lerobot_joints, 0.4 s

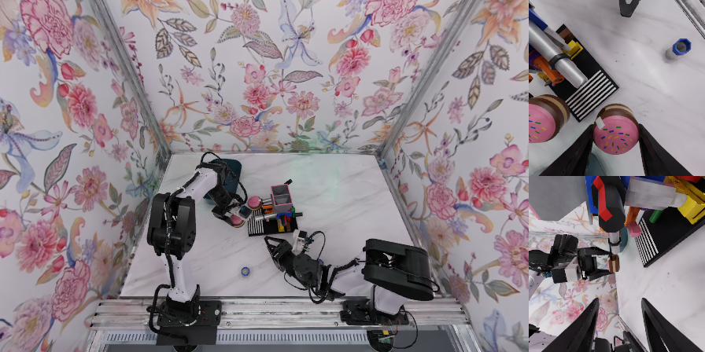R joints 71 99 23 61 28 93, 198 45 107, 71 66 -23, -12 -21 -97, 55. L joints -11 110 84 -72 25 116, 306 172 99, -19 -39 -90, -82 57 -7, 58. Camera -124 71 882, 63 -1 -77, 0 -100 1
{"right_j1.pos": 71.2, "right_j2.pos": 98.7, "right_j3.pos": 23.0, "right_j4.pos": 61.1, "right_j5.pos": 27.7, "right_j6.pos": 92.9, "right_grip.pos": 58, "left_j1.pos": -11.0, "left_j2.pos": 110.1, "left_j3.pos": 84.3, "left_j4.pos": -71.5, "left_j5.pos": 25.3, "left_j6.pos": 116.5, "left_grip.pos": 62}

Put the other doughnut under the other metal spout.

{"right_j1.pos": 70.8, "right_j2.pos": 99.5, "right_j3.pos": 23.0, "right_j4.pos": 63.5, "right_j5.pos": 26.7, "right_j6.pos": 93.2, "right_grip.pos": 58, "left_j1.pos": -14.0, "left_j2.pos": 108.7, "left_j3.pos": 82.6, "left_j4.pos": -68.0, "left_j5.pos": 27.1, "left_j6.pos": 116.8, "left_grip.pos": 59}
